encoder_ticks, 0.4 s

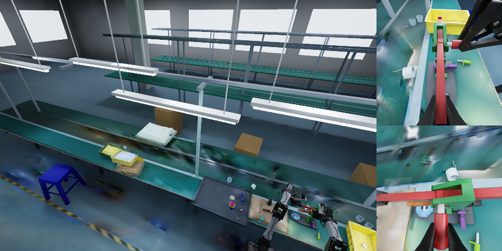R joints -12 74 58 -30 -11 2, 366 -239 202, 71 6 -70, -10 -98 -18, 18. L joints -23 130 122 -54 55 58, 426 -131 200, -8 -85 -52, -100 10 -1, 12. Camera -861 589 1754, 80 25 -54, 30 -95 0
1910,2885,2711,1707,1924,2076,18,1785,3528,3437,1438,2676,2708,12

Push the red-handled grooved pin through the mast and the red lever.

1902,2887,2697,1736,1910,2080,14,1785,3528,3437,1438,2676,2708,6
